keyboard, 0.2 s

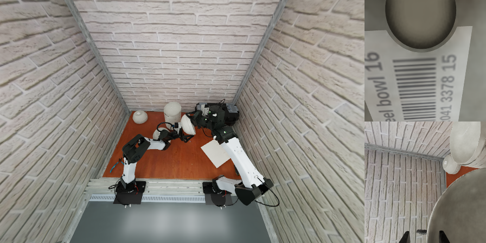R 41 461 429, -74 25 62, 34 94 2, 27. L 71 606 426, 93 -35 11, 11 -4 -99, 93. Camera 877, 1 77 64, 100 -1 0

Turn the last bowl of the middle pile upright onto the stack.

R> a1 f1 L> x1
